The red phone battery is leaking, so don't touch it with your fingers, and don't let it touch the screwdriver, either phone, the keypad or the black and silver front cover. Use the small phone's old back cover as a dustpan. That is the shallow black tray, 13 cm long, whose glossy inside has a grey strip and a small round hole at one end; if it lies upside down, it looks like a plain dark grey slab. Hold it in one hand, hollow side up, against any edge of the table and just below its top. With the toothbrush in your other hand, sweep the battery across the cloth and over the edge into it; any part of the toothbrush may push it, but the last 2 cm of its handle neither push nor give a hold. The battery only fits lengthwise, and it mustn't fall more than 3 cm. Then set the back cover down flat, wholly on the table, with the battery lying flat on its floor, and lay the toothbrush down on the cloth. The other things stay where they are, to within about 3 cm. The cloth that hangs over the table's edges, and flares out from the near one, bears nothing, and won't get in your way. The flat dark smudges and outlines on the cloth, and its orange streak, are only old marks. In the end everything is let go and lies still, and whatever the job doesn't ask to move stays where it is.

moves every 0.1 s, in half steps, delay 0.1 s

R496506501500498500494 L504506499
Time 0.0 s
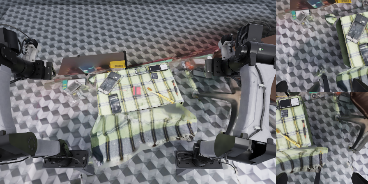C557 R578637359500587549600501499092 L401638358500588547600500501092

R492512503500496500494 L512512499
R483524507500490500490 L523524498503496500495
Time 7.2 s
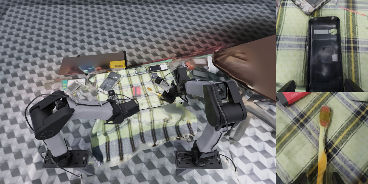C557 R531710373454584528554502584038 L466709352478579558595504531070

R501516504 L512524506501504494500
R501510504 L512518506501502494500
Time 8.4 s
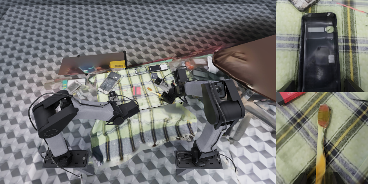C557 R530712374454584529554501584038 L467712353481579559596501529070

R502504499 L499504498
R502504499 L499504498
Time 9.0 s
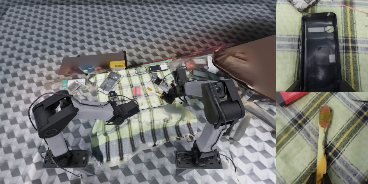C557 R530712374453583529554502584011 L467712353481579559596501529053

R504502499500500497490 L499504496497500500485
R504502499499500498490 L499504496497500500485
R504502499 L500504497
R504502499 L500504497
R504502499 L500504497
R504502499 L499504496
R504502499 L500504497
R504502499 L500504497
R504502499 L500504497
R504502499 L500504497
R504494499 L500494497
R504486499 L500486497
R502468503499498498490 L506470491
R501450504498496497490 L513452488
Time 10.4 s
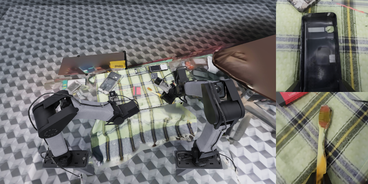C557 R530712374453583529554502584011 L467712353481579559596501529053

R488444521498486497490 L536446472499502498490
R476444532497476500490 L557444457500504497490
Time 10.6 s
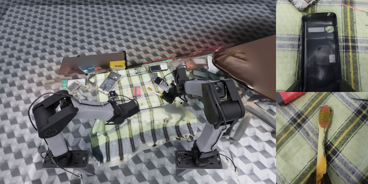C557 R530711374455585527555502584011 L468712353481579558596502529053

R474454529500476503490 L555450460505504497490
R467472523495470503490 L553462454503502498490
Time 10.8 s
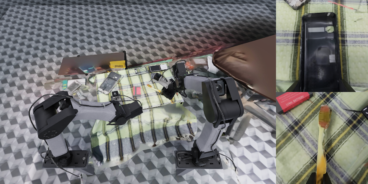C557 R529707379455585527552500586011 L473709350484580558597501526053

R460480519491464504490 L550476452502500503490
R451478528492460506490 L556480448
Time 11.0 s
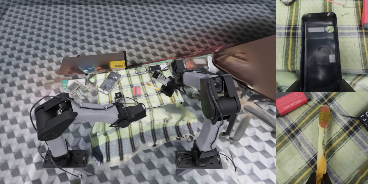C557 R529707381455586524549501587011 L476707348486580559597499525053

R446472531493456507490 L563480443504502502490
R447470526491454509490 L558476444504500502490
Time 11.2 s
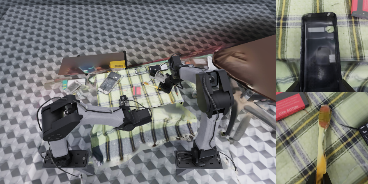C557 R526708386455587518540502592011 L483708343487580558598500522053

R449472522490456510490 L553476447505500504490
R453476514487458509490 L556476448505500504490
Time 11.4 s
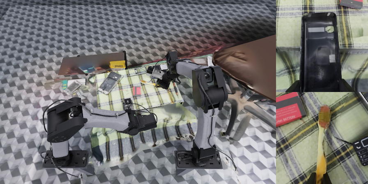C557 R522708391454588513531502595011 L489708338488580558598500520053

R456478507487460509490 L556478445506500505490
R458478503487462509490 L552478448506500505490
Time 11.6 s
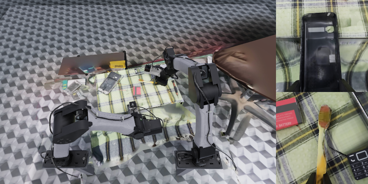C557 R520708394453588509525503597011 L493708335489580558598499519053

R465486493487468509490 L544486451506500505490
R473492483488476511490 L531492461506500505490
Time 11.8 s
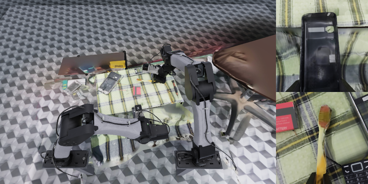C557 R518709398453588505517504598011 L500708331491581559598499517053

R479494478488482511490 L521494468506500505490
R484492477490488510490 L510500480506498505490
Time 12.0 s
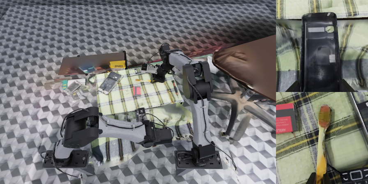C557 R516710399453588501512505599011 L503710328491581559599499516053

R487492478490490510490 L503500488508498504490
R488494477490492507490 L500502493508498504490
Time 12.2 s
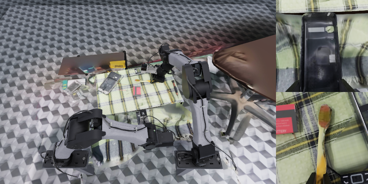C557 R516710399452588500509506599011 L505711326491580559599500516053

R489494478490492507490 L501498494507498503490
R489496478490494507490 L503498493507498500490
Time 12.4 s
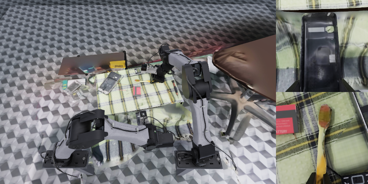C557 R515711398451587499509506599011 L504714326489580558599502516053

R492496479490494507490 L505494494507498500490
R492494479491494504490 L505496494509500499490
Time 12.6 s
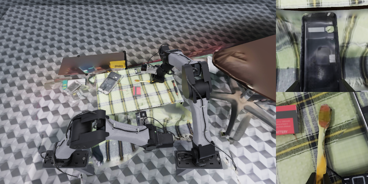C557 R515711398451587499508506599011 L504715326488580558599502517053

R492494479491494504490 L505500494508500497490
R493494480491494504490 L508500494508500497490
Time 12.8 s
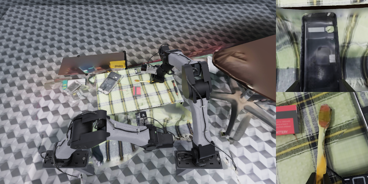C557 R515711398451587499508506599011 L504715326488580558599502517053

R493494480491494504490 L504498495507500500490
R493492480491496504490 L504496495507500500490
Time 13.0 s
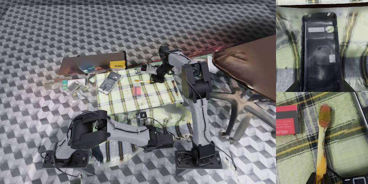C557 R515711398450587498508507599011 L504716326489580558599502517053

R494492485493496505490 L504490495507500500490
R495492489 L504488495507500500490
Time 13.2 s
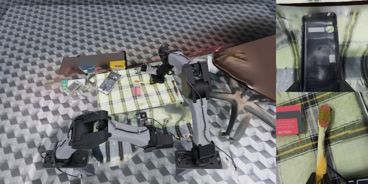C557 R515711397450587495507509599011 L504717326488580558599502517053

R495492496 L502488496507500500490
R495492503 L502488496507500500490
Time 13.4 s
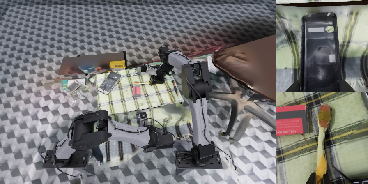C557 R515711395450586493506511599011 L505717325489580558599502517053

R496492505 L502488496507500500490
R496492508 L500488500507500500490
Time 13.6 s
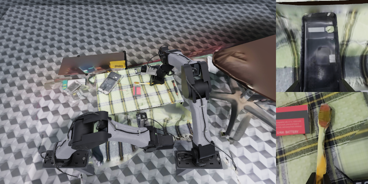C557 R515711395450586492505512599011 L505717325489580559599501516053

R497492510 L498490504
R499494508 L498492504
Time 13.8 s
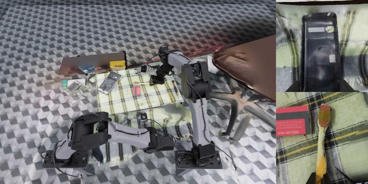C557 R514711395449586492505512599011 L505716324490579560599501516053

R499494508 L498494504
R499496506 L497494502
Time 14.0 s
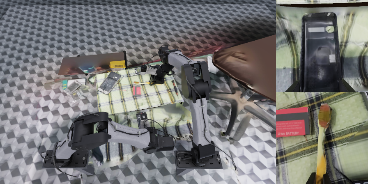C557 R514711395449586493505512599011 L505716325490579561599500516053

R499496506 L497496500
R499496506 L497496500
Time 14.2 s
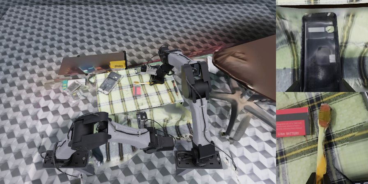C557 R514711395449586493505512599011 L505716325490578561599500517053

R500498507
R499496506
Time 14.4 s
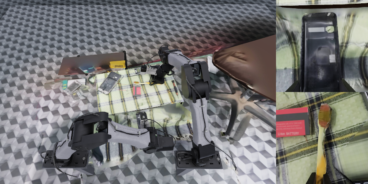C557 R514711395449586493505512599011 L505716325489578561599501517053

R499498506
R499498506 L503496500
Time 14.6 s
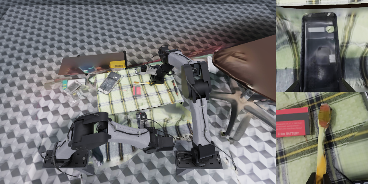C557 R514711395449586493505512599011 L505716325489578561599501517053

R501498504 L503496500
R502498503 L503496500
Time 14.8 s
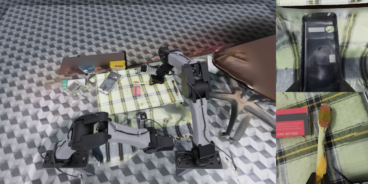C557 R514711395449586493505511599011 L504716325489578561599501517053

hold
hold
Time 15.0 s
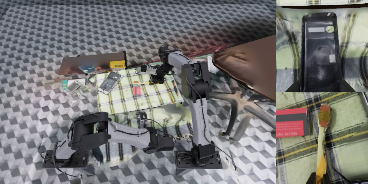C557 R514711396449586494505511599011 L505716325489578561599501517053

hold
R502498499 L503498500
R500498497 L501498502
R500498490 L502500503
R501498484499498498490 L501502504
R500498473 L500504507
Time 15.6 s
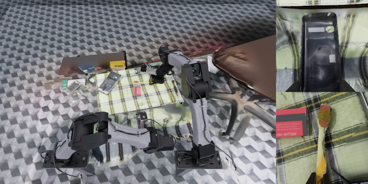C557 R514711396449586494505510599011 L505716325489578561599501517053

R501494467499496498490 L501504509
R500490458502492499490 L501504509500500500490
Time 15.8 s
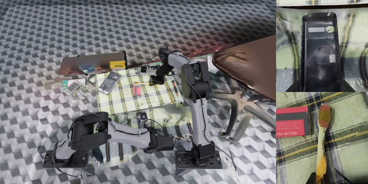C557 R514712394448585493505511599011 L505716325489578561599501517053

R501490453500488497490 L501506509
R500490448503484498490 L501506509
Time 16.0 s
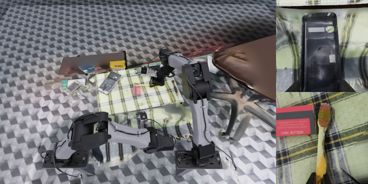C557 R514712392448585492504512599011 L505716325489578561599501517053

R498490450503482498490 L503506510
R500490446503482498490 L503506510
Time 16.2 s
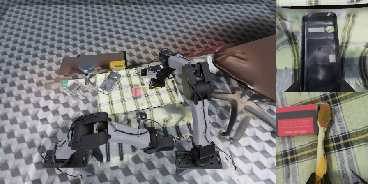C557 R514712389448585490501512599011 L505716325489578561599501517053

R500490446503482498490 L503506510
R502490444503484498490 L503506510
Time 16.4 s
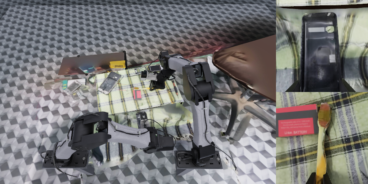C557 R514712385449585489498512599011 L505716325489578561599501517053

R505490445503486498490 L503506510
R506490449505490497490 L503506508
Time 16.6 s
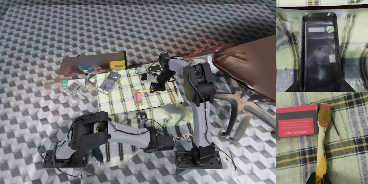C557 R515712382449585487495512599011 L505716325489578561599502517053

R506490454505492497490 L503506505
R506490464505494497490 L506506501
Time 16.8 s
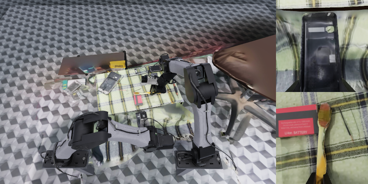C557 R515712378449585486493513599011 L504716326488578561599502517053

R505492469505494497490 L506506501
R506490474505496497490 L503506500
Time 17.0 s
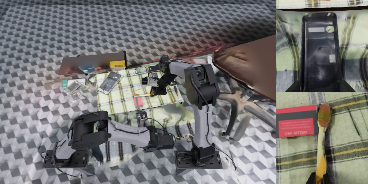C557 R515712375449585486493513599011 L505716326489578561599502516053

R506490474505496497490 L500506500
R505490472505496497490 L500506500
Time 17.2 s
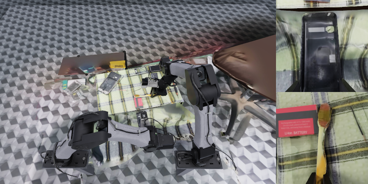C557 R516712374449585486493512599011 L505716326489578561599501516053

R506492474503496498490 L497506500
R504492475503496498490 L497504500
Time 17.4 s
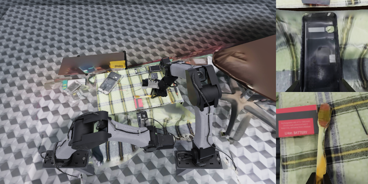C557 R516712373449585486493512599011 L505716326490578561599500516053

R503492480503496498490
R503490483
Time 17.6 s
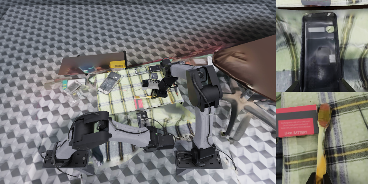C557 R516712372449585486492512599011 L505716326489578561599501516053

R502490486
R502490486
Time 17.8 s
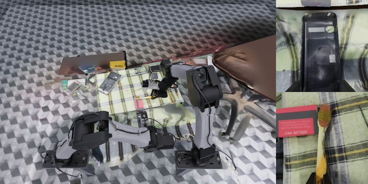C557 R516712372449585486492512599011 L505716326489578561599501516053

R502490486
R502490486
R502492489
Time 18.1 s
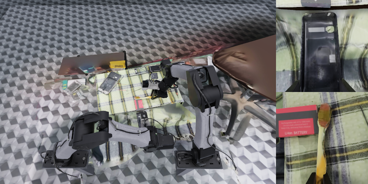C557 R516712371449585486492511599011 L505716326489578561599501516053

R503496493
R504502495
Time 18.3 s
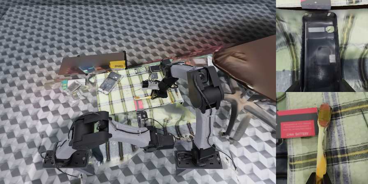C557 R516711371449585487491510599011 L505716326489578561599501516053

R507504495
R505504497
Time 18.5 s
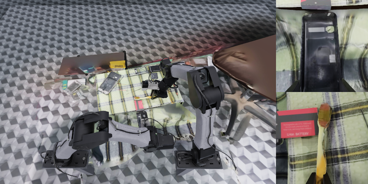C557 R516710370449585487491510599011 L505716326489578561599501516053

R503502498
hold
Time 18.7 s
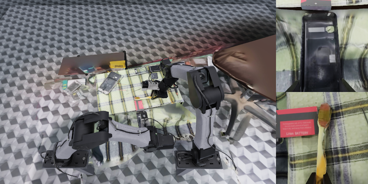C557 R516711370450585487491510599011 L505716326489578561599501516053

hold
hold
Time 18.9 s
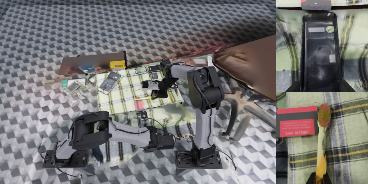C557 R516711370450586487491510599011 L505716326489578561599501516053

hold
R502500496 L496500501
R501500494498500497490 L494500502
R501500492 L491498504
R502500489499500496490 L487496507
R502500489 L487496509
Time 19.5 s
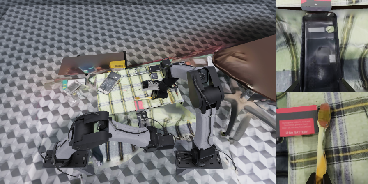C557 R516711370451586487490510599011 L505716326489578561599501516053

R502500489499502496490 L488496511
R500500493 L493492510
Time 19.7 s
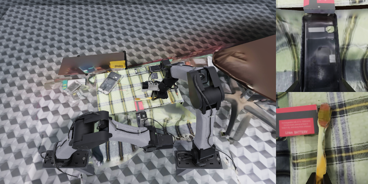C557 R517711369451586486490510599011 L504717327488578561599502517053

R500500493 L496492508
R499500496 L499490506
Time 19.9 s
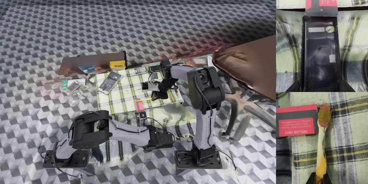C557 R517711368452587486490510599011 L504717327487578561598503517053

L501490504
L501490504
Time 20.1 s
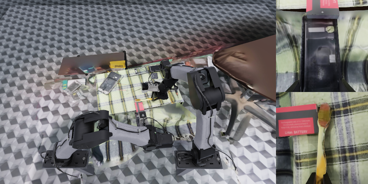C557 R517711368452587486490510599011 L503717327487578561598503517053

L501490504
L503488505
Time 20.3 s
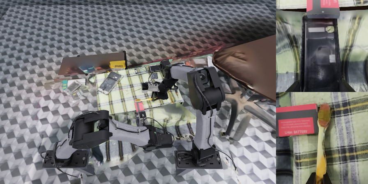C557 R517711368452587486490510599011 L503717327487578561598503517053

L508484504500500493490
L508482501500500493490
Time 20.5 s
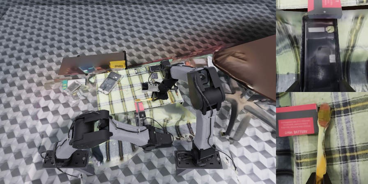C557 R517711368453587486490511599011 L502718328486578561599504517053

L507486500
R498500504 L504492499
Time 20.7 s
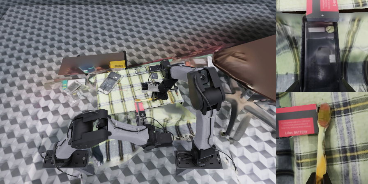C557 R517711368453587486491511599011 L503716328488578561599502517053

R498500504
R498500504
